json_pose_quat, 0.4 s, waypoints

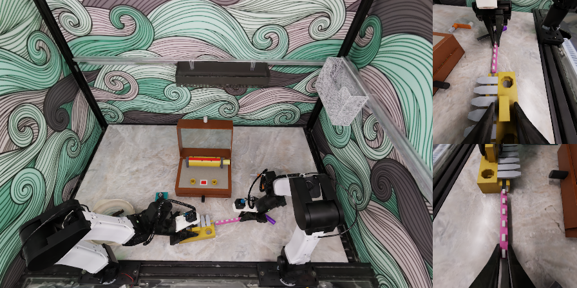R 199 -162 21, -16 68 -72, 98 18 -5, 11. L 141 23 46, 13 -80 -58, -99 -17 1, 33. Camera -172 -52 900, 66 0 -75, 0 -100 1
{"right": {"position": [0.199, -0.162, 0.021], "rotation": [0.303, -0.598, -0.708, -0.222], "gripper": 0.011}, "left": {"position": [0.141, 0.023, 0.046], "rotation": [0.298, 0.681, -0.571, 0.348], "gripper": 0.033}}

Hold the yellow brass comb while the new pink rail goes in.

{"right": {"gripper": 0.000}, "left": {"position": [0.142, 0.021, 0.046], "rotation": [0.293, 0.683, -0.567, 0.356]}}
